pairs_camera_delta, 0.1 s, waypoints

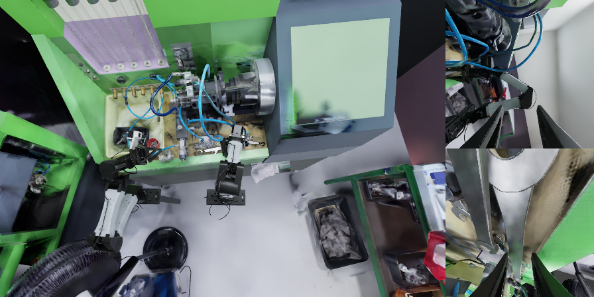R 4 0 1286, -33 8 94, 18 98 -2, 38. L -273 7 941, 94 -34 -6, -9 -7 -99, 53. Camera 1265, 0 -25 -97

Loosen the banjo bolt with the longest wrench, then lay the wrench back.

R: position x=-1 y=-2 z=+3 rotation rx=+0.0 ry=+0.4 rz=-0.6 grip=-1 | L: position x=+0 y=+0 z=+0 rotation rx=-0.4 ry=-0.7 rz=-0.3 grip=-1
